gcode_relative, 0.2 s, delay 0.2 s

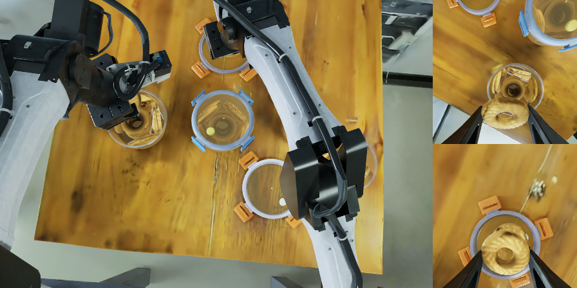R 548 1 49, 37 16 -92, 39 -92 0, 57. L 378 173 128, 17 -20 -96, -88 -47 -6, 57. Camera 155 2 782, 23 1 -97, 7 -100 1

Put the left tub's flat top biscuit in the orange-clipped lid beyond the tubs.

T1 G91 G1 X-0.5 Y0.5 Z-0.1 A0.0 B0.0 C0.0 S54.0
T2 G91 G1 X0.0 Y0.0 Z0.0 A0.0 B0.0 C0.0 S54.2
